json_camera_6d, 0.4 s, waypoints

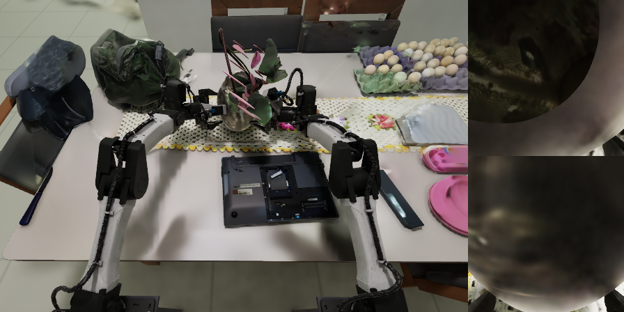R 81 -159 866, -93 -13 35, 29 -85 44, 92. L -56 -178 877, 78 -21 59, 7 97 25, 94. Camera 719, -1 -56 -83
{"right": {"position": [0.081, -0.159, 0.866], "rotation": [-0.243, -0.507, -0.827, 0.289, -0.852, 0.437], "gripper": 0.092}, "left": {"position": [-0.056, -0.178, 0.877], "rotation": [0.620, 0.160, -0.768, 0.065, 0.965, 0.254], "gripper": 0.094}}

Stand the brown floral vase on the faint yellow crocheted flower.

{"right": {"position": [0.072, -0.164, 0.843], "rotation": [-0.222, -0.477, -0.851, 0.243, -0.872, 0.425], "gripper": 0.091}, "left": {"position": [-0.020, -0.177, 0.862], "rotation": [0.583, 0.190, -0.790, 0.047, 0.963, 0.267], "gripper": 0.094}}
